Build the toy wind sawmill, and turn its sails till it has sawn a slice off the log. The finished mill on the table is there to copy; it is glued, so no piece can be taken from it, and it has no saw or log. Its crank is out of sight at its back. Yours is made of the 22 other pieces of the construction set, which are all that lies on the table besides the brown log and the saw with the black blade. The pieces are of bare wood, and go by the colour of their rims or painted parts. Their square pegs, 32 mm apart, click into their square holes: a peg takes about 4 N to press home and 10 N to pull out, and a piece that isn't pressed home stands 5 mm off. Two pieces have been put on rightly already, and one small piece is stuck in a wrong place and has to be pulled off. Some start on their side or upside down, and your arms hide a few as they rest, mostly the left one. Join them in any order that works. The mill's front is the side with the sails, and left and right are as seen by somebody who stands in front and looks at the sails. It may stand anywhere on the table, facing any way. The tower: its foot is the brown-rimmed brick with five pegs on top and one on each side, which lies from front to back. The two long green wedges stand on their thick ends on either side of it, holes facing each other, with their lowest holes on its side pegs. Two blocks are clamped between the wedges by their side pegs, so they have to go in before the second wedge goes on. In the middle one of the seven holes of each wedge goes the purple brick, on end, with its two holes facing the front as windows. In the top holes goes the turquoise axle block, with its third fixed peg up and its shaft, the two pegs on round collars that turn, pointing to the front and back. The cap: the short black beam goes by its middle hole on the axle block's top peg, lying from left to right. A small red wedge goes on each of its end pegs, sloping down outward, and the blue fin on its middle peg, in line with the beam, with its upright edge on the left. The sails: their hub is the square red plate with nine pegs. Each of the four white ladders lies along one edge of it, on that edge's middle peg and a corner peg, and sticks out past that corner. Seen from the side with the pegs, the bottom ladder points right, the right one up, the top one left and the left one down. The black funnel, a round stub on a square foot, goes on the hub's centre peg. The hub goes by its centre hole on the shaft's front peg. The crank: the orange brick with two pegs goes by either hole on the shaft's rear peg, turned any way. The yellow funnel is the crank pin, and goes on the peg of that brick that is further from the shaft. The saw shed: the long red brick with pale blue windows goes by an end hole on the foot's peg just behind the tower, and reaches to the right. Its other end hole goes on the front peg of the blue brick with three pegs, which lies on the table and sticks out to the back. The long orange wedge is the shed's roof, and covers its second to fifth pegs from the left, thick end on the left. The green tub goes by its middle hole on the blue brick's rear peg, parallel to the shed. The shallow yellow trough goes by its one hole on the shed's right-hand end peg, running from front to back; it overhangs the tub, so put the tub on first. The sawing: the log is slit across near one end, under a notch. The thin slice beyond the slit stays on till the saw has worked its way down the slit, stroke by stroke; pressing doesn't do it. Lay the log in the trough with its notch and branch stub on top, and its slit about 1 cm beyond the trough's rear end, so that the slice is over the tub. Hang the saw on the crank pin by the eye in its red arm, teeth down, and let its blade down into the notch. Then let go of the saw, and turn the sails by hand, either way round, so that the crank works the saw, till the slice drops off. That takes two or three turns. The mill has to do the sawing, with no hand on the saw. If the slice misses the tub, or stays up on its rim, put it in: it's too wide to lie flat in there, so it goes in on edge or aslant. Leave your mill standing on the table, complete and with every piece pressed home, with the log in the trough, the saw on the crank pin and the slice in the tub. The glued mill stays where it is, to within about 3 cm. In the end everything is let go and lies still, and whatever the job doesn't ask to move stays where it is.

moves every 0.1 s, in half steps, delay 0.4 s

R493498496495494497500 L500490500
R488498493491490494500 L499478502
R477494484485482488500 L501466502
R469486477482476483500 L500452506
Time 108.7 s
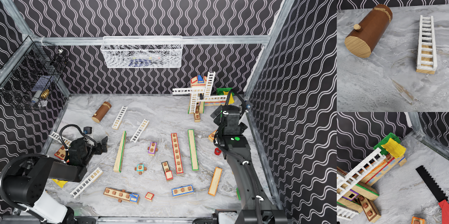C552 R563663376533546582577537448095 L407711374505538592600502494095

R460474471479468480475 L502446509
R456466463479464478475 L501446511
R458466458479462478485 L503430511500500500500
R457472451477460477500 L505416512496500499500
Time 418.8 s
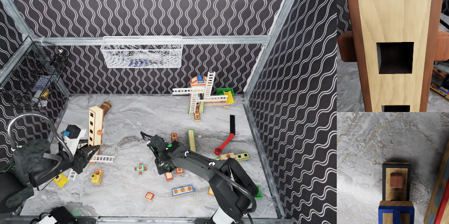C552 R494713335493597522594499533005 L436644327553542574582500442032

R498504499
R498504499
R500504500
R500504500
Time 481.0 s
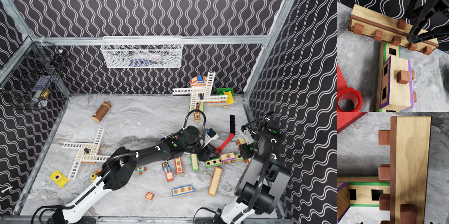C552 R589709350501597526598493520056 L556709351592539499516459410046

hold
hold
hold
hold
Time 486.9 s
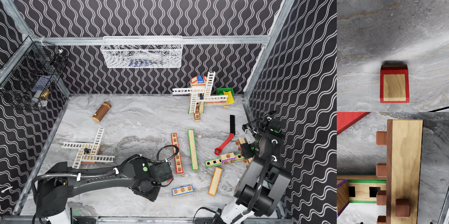C552 R590706350502596528598492520057 L478710305499600502593501464046

L502506501
L502512501
L504518499
L510520501501498496500
L512524501
L514526502
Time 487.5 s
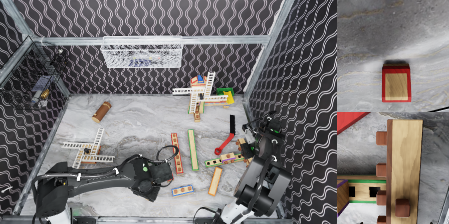C552 R590706350502596528598492520057 L477710305498600501593502464046

L512528501
L514528504
L512534503
L512534503
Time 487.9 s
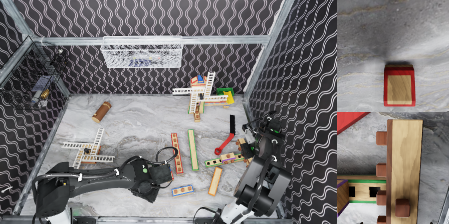C552 R590706350502596528598492520057 L476713304498600501593502465046

L510536503
L510534503
L510534503
L510534503
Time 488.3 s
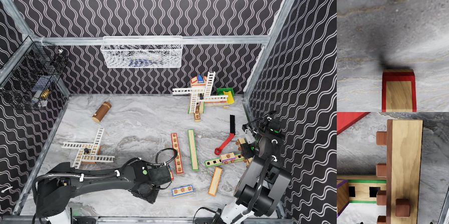C552 R590706350502596528598492520057 L476716304499600502594501465046

L508532502
L508530502498502501500
L508526500
L508522502
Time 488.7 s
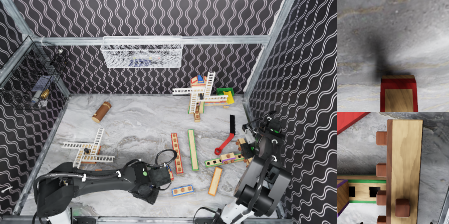C552 R590706350502596528598492520057 L477718304500600502594501465046

L508520502
L508518502
L506518502
L506518502
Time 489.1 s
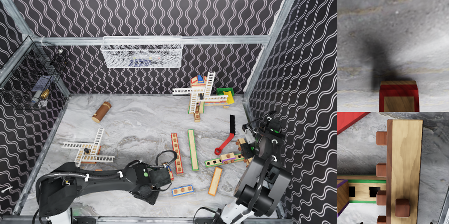C552 R590706350502596528598492520057 L476720304499600502594501465046

L504514499
L504508499
L504502499
hold
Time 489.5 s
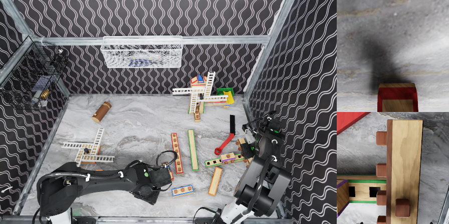C552 R590706350502596528598492520057 L477721304499600502594501465046

hold
hold
L500500500500500500460
L500500500500500500460
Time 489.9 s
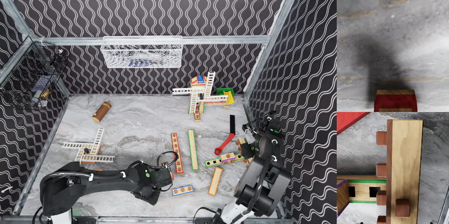C552 R590706350502596528598492520057 L477723304499600501594501465046

L500500500500500500470
L500498500500500500470
L500500500500500500470
hold
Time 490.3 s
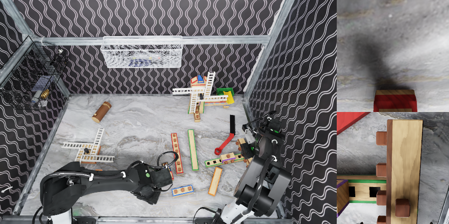C552 R590706350502596528598492520057 L477723304499600501593501464031

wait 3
R488486499501496504500 L500482500
R476472496504494507500 L500464500
R447468496508486515500 L511444511500494500490
R421468493511478520500 L525426523501488498490
R421478493511478520500 L528428526501486498490
R410492488508474523500 L527440538499478502490
R405504483505474526500 L523456546498470508490
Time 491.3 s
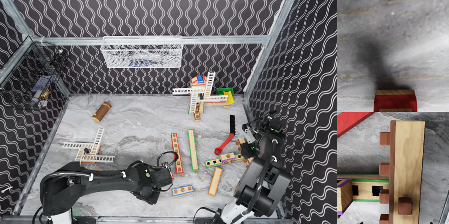C552 R590705350501596528598493521057 L477722304498600501593502464031

R402506480505474528500 L527460553496464507490
R396504478508472531500 L528458557496462507490
R393504475510470532500 L525454561497460505490
R403506476511472530500 L517460552497462505490
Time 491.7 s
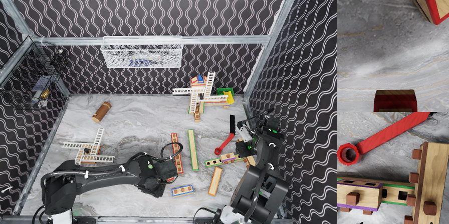C552 R581699350493593536596497529057 L484712308503600502594498467031

R401510474510472532500 L509466550496460507490
R400514471510472532500 L505468551495460509490
R408514473511474530500 L504472547496462507490
R409514469513474530500 L495474548496460507490
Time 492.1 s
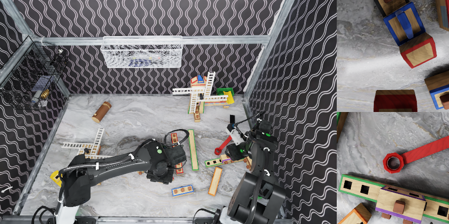C552 R568698348477590538591506541057 L492706318502600502598498482031

R411514470514474533500 L487476548494458509490
R417514471515474531500 L488478544494462507490
R414514467515474531500 L483484541494464507490
R416514465516474531500 L476492529494466509490
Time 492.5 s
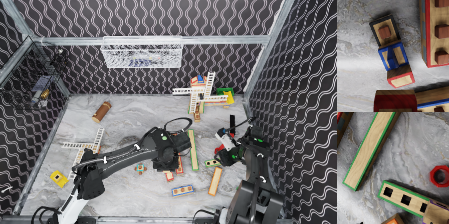C552 R553699343459583537583517554057 L497701329502600502600498502031

R422512465515476531500 L479492523494470509490
R433510465513478528500 L482502514496478507490
R444508470512482526500 L482510506496484507490
R450508472511484522500 L484514500496488507490
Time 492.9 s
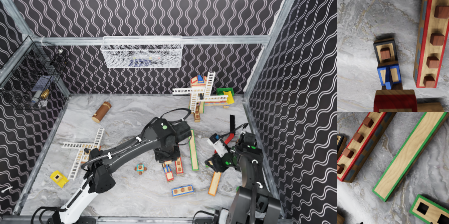C552 R542701338444575536573524564057 L498698338502600502598498518031

R457506474509486519500 L485516500497490505490
R466504481506490516500 L491512504499490504490
R472504482505492514500 L494504507500492500490
R474506481503492513500 L498494508502492499490
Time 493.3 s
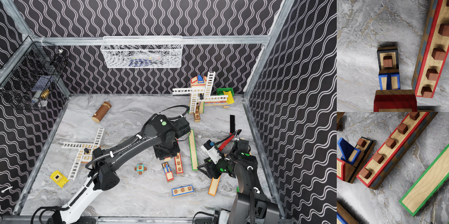C552 R533703333433566534564528572057 L497698341500600501596499527031

R473508478503492513500 L497492505501492498490
R473508478503492513500 L495492505501494498490
R473508478503490513500 L495492505501494498490
R476506481501492511500 L495492505500494500490
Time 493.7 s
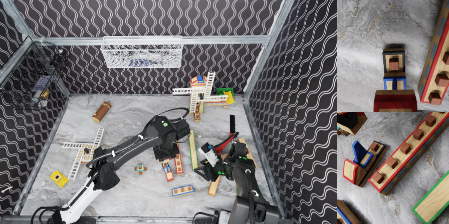C552 R530703331429562534560528575057 L496701340498600499596502528031

R481506485501494511500 L495490503
R485506486500496508500 L498488501
R487506486498496508500 L498490499
R489506487498496508500 L498492499
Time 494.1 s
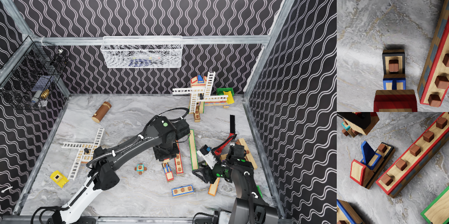C552 R527703329426559533557529577057 L496702341498600499596502529031

R489506487498496508500 L498492499
R490506489498498506500 L498496499
R494504492 L500496500
R497502497
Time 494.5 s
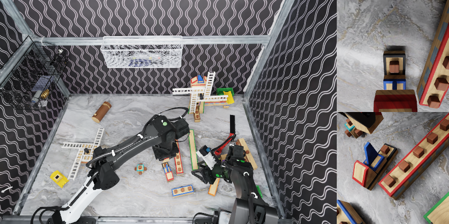C552 R527703329425558532556529578057 L496701341498600499595502531031

hold
hold
L499506498
L498506499
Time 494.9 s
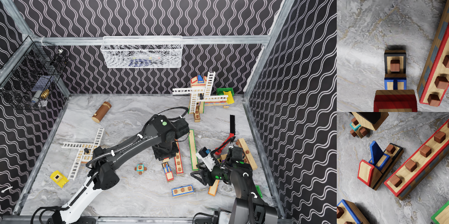C552 R525704327423556531554531578057 L496700341498600499595502531031

L498506499
hold
hold
hold
hold
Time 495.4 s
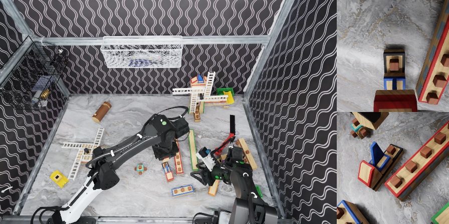C552 R525704327423555531554531578057 L496700341498600499595502531031

L504496501
L502496501
L502496501
L502496501
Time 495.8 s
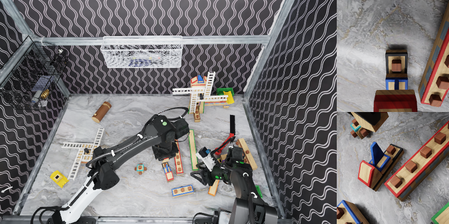C552 R525704327423555531554531578057 L495701341497600499595503531031

L502502501
L504508501503500497490
L502508501
L501506502
L507498506503500495490
L507496504503500495490
L503498503
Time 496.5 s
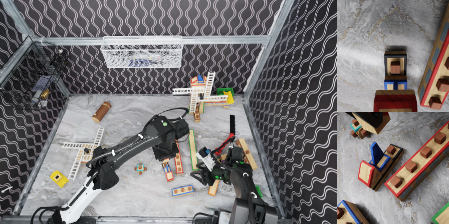C552 R525704327423555531554531578057 L495703341497600498595503531031

L500500500
hold
L501490502
L503488503
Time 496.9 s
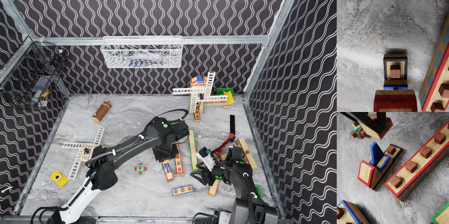C552 R525704327423555531554531578057 L496705341498600499595503531031

L501488502
L500488500
L500488500
L500488500
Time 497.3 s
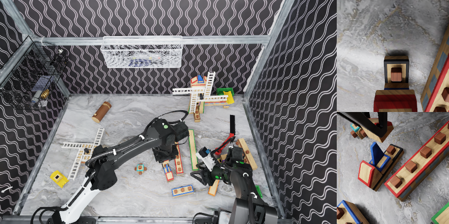C552 R525704327423555531554531578057 L495706341497600499595503531031

L500492500
hold
hold
hold
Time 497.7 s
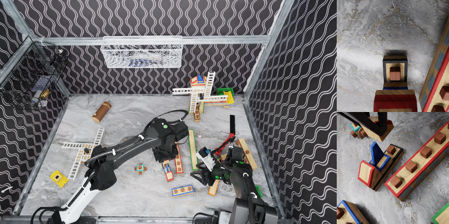C552 R525704327423555531554531578057 L496705341498600499595502531031

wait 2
L501504498
L501504496
L503506495500502500490
L503504497
L505502497
L505502497
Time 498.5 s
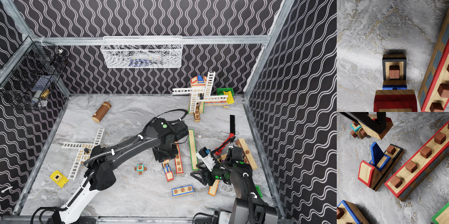C552 R525704327423555531554531578057 L496705341499600500595501531031

L505504497
L503504497
L503506497
L505504497
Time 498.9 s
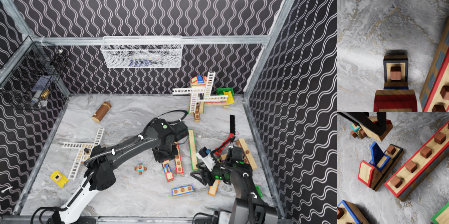C552 R525704327423555531554531578057 L496706341498600499595502531031

L505504497
L505504497
L505504497
L505504497
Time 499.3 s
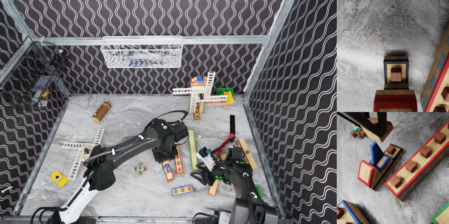C552 R525704327423556531554531578057 L495706341498600499595502531031

L505504497
L505506497
L505506497
L505506497
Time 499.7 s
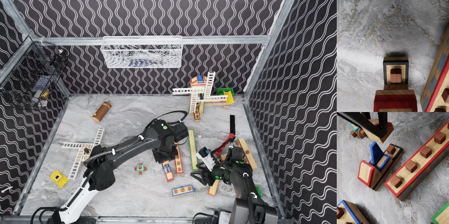C552 R525704327423556531554531578057 L495707341498600499595502531031

L503506497
L503506497
L503506497
L505504497
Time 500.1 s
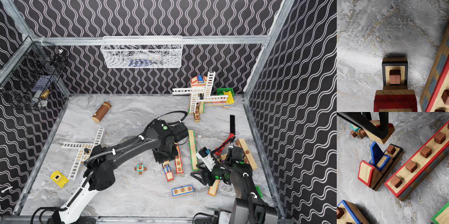C552 R525704327423556531554531578057 L496707341499600500595501531031

L505504497
L505504497
L505504497
L503504497
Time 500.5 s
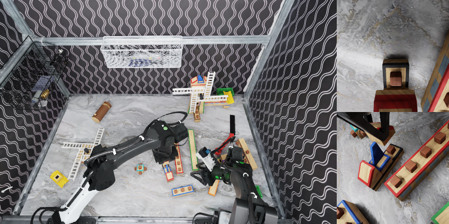C552 R525704327423556531554531578057 L495709341498600499595502531031

L505504497
L503506495
L505506495
L503506497
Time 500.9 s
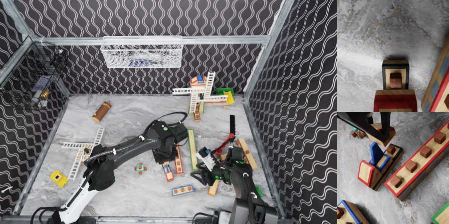C552 R525704327423556531554531578057 L496709341499600500595502531031

L505504497
L505506497
L505504495
L505506497
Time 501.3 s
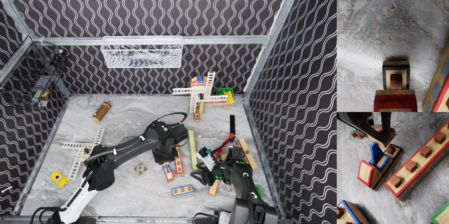C552 R525704327423556531554531578057 L495710341498600500595502531031

L503506497
L503506497
L503506495
L505504495
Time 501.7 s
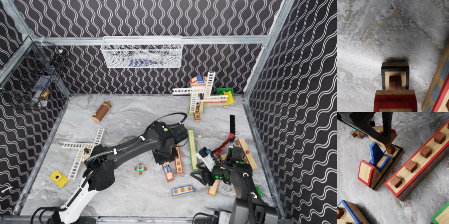C552 R525704327423556531554531578057 L496711341499600500595501531031

L505504497
L505504497
L505504497
L505504497
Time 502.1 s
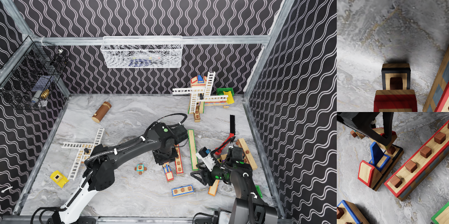C552 R525704327423556531554531578057 L495712341498600499595502531031

L503506497
L503506495
L503508495
L505504497
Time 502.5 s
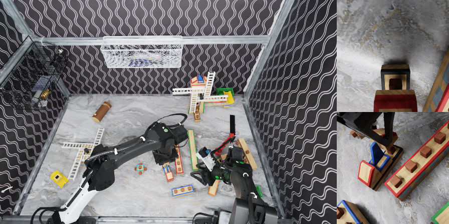C552 R525704327423556531554531578057 L496712341499600500595501531031

L505504497
L505506497
L503506497
L503506497
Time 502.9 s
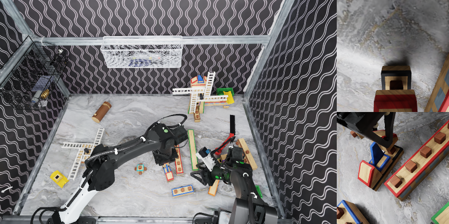C552 R525704327423556531554531578057 L495713341498600499595502531031

L503506495
L505504495
L505504497
L505504497
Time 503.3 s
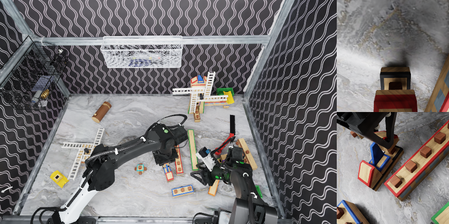C552 R525704327423556531554531578057 L496714341499600500595501531031

L503506497
L503508495
L503506497
L505504497
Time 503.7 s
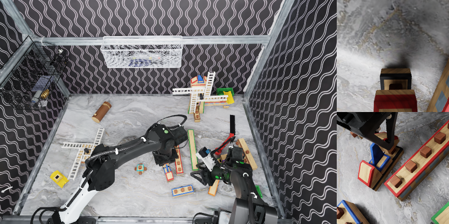C552 R525704327423556531554531578057 L495714341499600500595501531031

L505504497
L505506495
L503504495
L503506497
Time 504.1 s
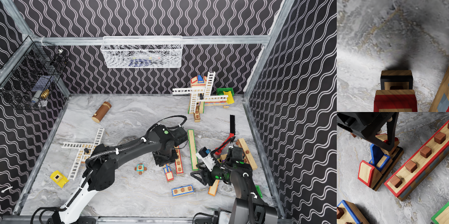C552 R525704327423556531554531578057 L495715341498600500595502531031

L503506497
L505506497
L505506495
L503508497
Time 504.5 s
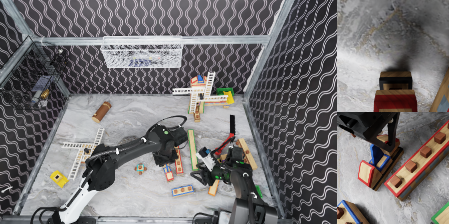C552 R525704327423556531554531578057 L495716341499600500595502531031

L503508497
L503510497
L503510495
L503508497
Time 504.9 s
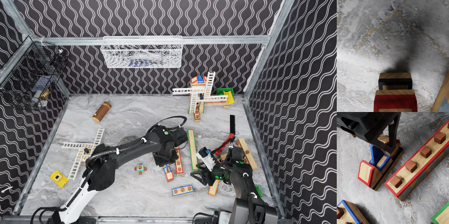C552 R525704327423556531554531578057 L496716341499600500595501531031

L503506497
L503506497
L503506495
L503504495
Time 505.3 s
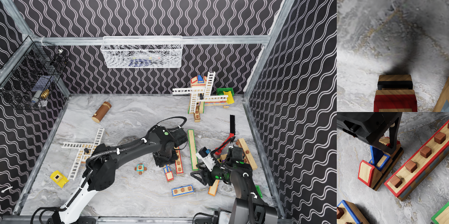C552 R525704327423556531554531578057 L496718341499600500595501531031

L503504497
L502504499
L502504499
L502504499
L502504499
